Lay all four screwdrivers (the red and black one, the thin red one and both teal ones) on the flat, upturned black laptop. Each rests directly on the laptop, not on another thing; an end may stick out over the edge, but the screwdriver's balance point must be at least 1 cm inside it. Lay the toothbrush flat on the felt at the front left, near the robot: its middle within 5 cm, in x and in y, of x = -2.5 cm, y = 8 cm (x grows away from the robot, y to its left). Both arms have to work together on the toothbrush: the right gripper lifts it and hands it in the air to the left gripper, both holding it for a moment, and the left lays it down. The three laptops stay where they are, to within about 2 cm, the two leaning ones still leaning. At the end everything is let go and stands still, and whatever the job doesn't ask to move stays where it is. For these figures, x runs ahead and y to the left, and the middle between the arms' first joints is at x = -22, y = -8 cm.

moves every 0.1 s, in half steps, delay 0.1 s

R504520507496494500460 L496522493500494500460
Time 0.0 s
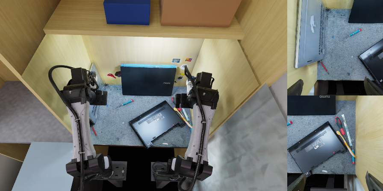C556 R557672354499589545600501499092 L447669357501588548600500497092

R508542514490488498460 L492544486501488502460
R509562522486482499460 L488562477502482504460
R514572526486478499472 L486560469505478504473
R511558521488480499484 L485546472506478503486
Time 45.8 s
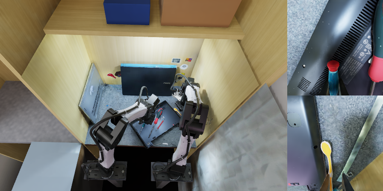C556 R568735378502600502585497552017 L510739360507599516590501457013

R491532480494496501500
R491530478494496501500
R491524480494498501500
R491520480494498501500
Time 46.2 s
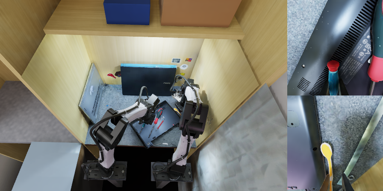C556 R568737378502600502585497553017 L510739359507599516590501456013

R492518481494498501500
R492518481494498501500
R492518481494498501500
R494512485
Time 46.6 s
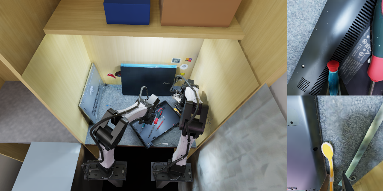C556 R568738377501600501585498553017 L510739359507599515590500456013

R495506491
R498502496
hold
hold
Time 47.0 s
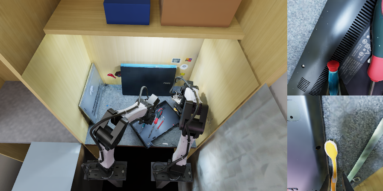C556 R567739375501600499585500553017 L510739359507599515590500456013

hold
R500504500
R499510498497500499500
R499512498
R501514497496500500500
R501516497
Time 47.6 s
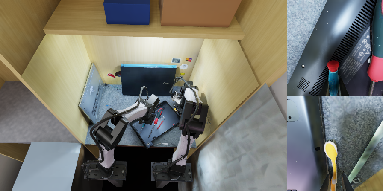C556 R567740375501600499584500554017 L510739359507599515590500456013

R501514497496500500500
R500514500
R501514502
R502512504
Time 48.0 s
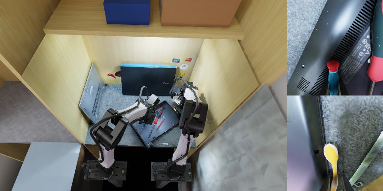C556 R567742375501600497584501554017 L510739359507599515590500456013

R503508505
R504508507
R502508508
R503504510
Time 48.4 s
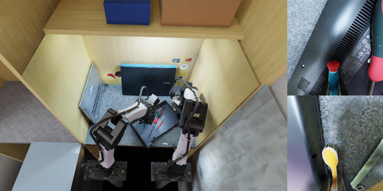C556 R567744375500600497584502554017 L510739359507599515590500456013

R503500510
R503498510
R503498510
R503498510
R503496510
R503496510
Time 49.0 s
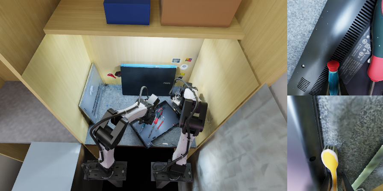C556 R567745375500600496584502554017 L510739359507599515590500456013

R502496508
R502496504
R501496502
R501496502
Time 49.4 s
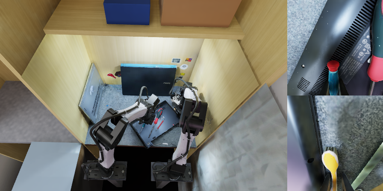C556 R567744376500600496584502554017 L510739359507599515590500456013

R501496502
R501498502
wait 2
R501498502502500499483
R501498502502500499483
R500498500502500499492
R500498500502500499492
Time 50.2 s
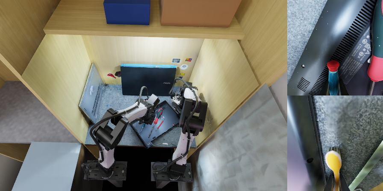C556 R568744376501600497584501554009 L510739359507599515590500456013

R500498500502500499492
R500476500
R500452500
R498422501503508501492
R498398508507516501492
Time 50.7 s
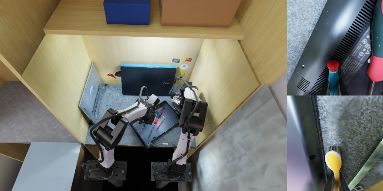C556 R567743375501600494584503554009 L510739359507599515590500456013

R496400509510530502492
R491410509510540502492
R486430503509548504492
R484442500507552505492
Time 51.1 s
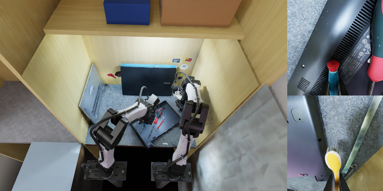C556 R567730376500600495590502543009 L510739359507599515590500456013

R481446499506552508492
R481446499508554507492
R485454501507540505492
R488464502507526505492
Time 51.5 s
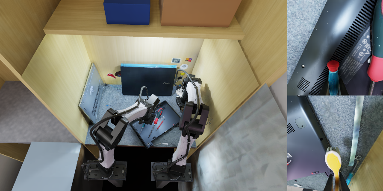C556 R566726375498600496598503521009 L510739359507599515590500456013

R490472503506514503492
R491474500506508503492
R493474499506506503492
R493474499506504503492
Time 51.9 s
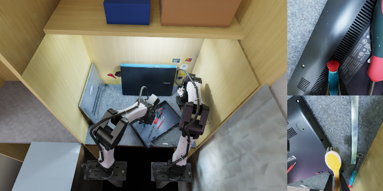C556 R565725375497600496599503514009 L510739359507599515590500456013

R494478501505502502492
R496486502
R498496501
hold
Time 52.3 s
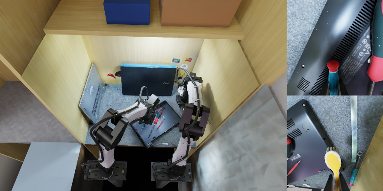C556 R564722376496600499599504512009 L510739359507599515590500456013

hold
hold
L500500500500500500540
L500500500500500500540
L500500500500500500527
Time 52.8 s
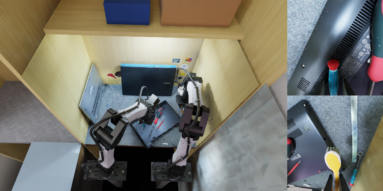C556 R564722376496600499599504512009 L510739359507599515590500456039

hold
hold
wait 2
R481500494498508513492 L498476496
R464498492497514524492 L496452493
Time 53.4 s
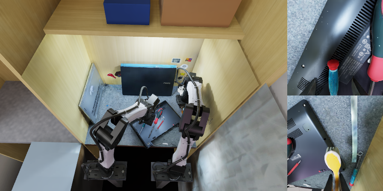C556 R564722376496600499599505512008 L510739359507599515590500456053

R450496491497520533492 L500426491494500489500
R442496492500522538492 L510406497491498475500
R438498490501524540492 L516412496486498465500
R436500482498526544492 L516430496478498459500
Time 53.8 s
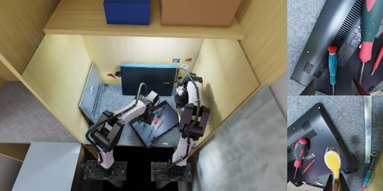C556 R557720375481598500598519504008 L510729357510599510590495457053

R435504480497526545492 L518444491475500457500
R434506483498526544492 L521450489474502455500
R434504483499526546492 L523450488473502453500
R434502483499526546492 L525450487475502452500
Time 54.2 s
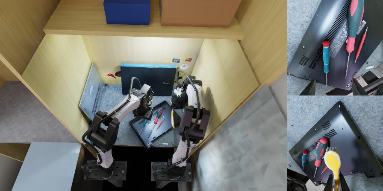C556 R548720373463593504593537494008 L510721356529596498588473462053

R434500483502526546492 L526452489474504451500
R434500483502526546492 L525454487474504451500
R435498480500526547492 L526454489474506451500
R435498480500524547492 L526458489474506451500
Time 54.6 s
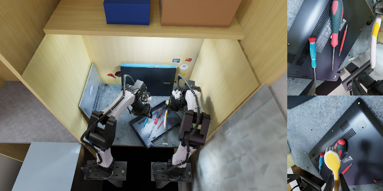C556 R539719372447583515582555486008 L512714355549586486580450467053

R434498478500524547492 L525462491473506449500
R432498475500522547492 L525466491471506450500
R449500477495516537492 L528482492479504461500
R468502478489510526492 L534496496489504474500
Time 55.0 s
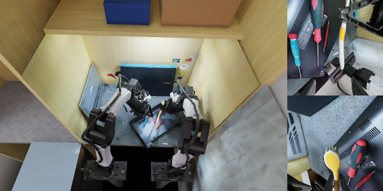C556 R531718371434570528568571482008 L514709353565572475567430474053

R484508486488506516492 L531512495493502483500
R489512488491502509492 L526528489491500491500
R492512489493500508492 L525538480486500496500
R494514489494500506492 L525538475485500497500
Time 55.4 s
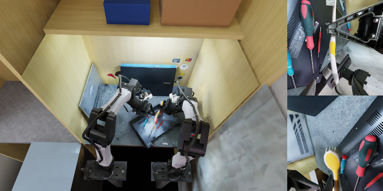C556 R528717370431566528563575478008 L517709354571567477561426472053

R495512491496500505492 L521532480486500499500
R497510495 L518530479484500500500
R499506498 L517528482486500499500
R500504500 L517530482486500499500
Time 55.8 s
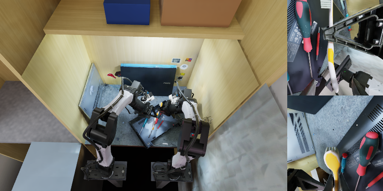C556 R528718369429565527561576477008 L520712353571566476560425472053

R502504499 L517532480486498499500
R502504499 L517532480484498500500
R502504499 L514528479484500500500
R503504501 L511520483487500500500
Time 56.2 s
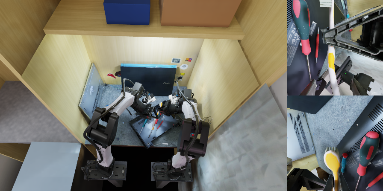C556 R528718369429565527561576477008 L522714353571566477560425472053

L508520485487500500500
L505520484487500500500
L506520486487500500500
L506520486487500500500
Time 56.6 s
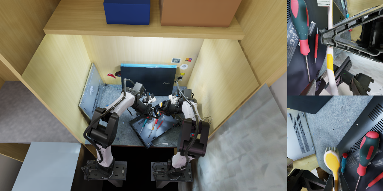C556 R528718369429565527561576477008 L522714352571566476560425473053

L505516488488500499500
L502510492493500499500
L501502497
hold
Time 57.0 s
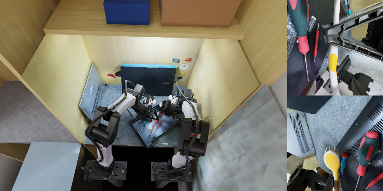C556 R528718369429565527561576476008 L523717351571565473560424477053

hold
L500500500500500500460
L500500500500500500460
L500500500500500500469
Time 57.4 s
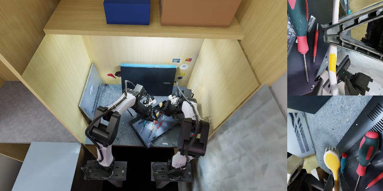C556 R528718369429565526561576477008 L523717351571564473560423477022

L500500500500500500486
L500500500502500499488
L500500500502502499488
L500500500502502499488
